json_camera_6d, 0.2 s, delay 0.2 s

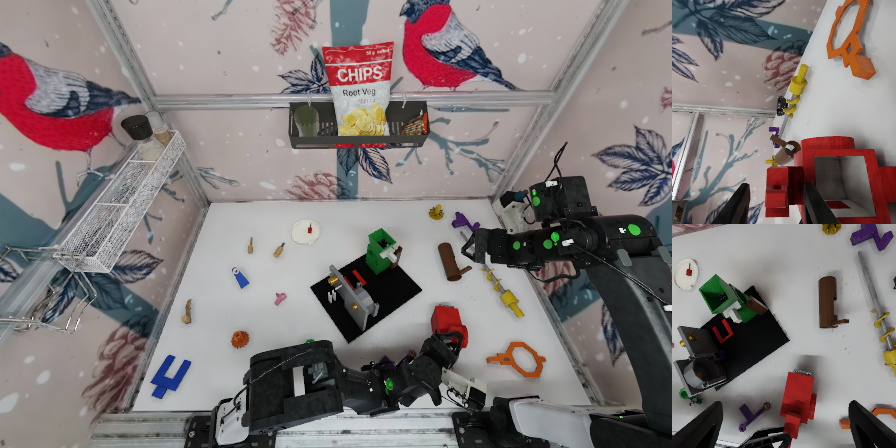R 322 61 603, -21 19 96, 97 15 18, 89. L 282 279 659, 80 -33 49, -3 81 59, 37. Camera 798, -1 -65 -76
{"right": {"position": [0.322, 0.061, 0.603], "rotation": [0.111, -0.971, 0.212, 0.972, 0.151, 0.182], "gripper": 0.089}, "left": {"position": [0.282, 0.279, 0.659], "rotation": [0.593, 0.487, -0.641, -0.030, 0.809, 0.587], "gripper": 0.037}}

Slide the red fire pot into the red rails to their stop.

{"right": {"position": [0.323, 0.061, 0.603], "rotation": [0.111, -0.971, 0.212, 0.972, 0.151, 0.180], "gripper": 0.089}, "left": {"position": [0.291, 0.274, 0.665], "rotation": [0.595, 0.479, -0.645, -0.030, 0.816, 0.578], "gripper": 0.036}}
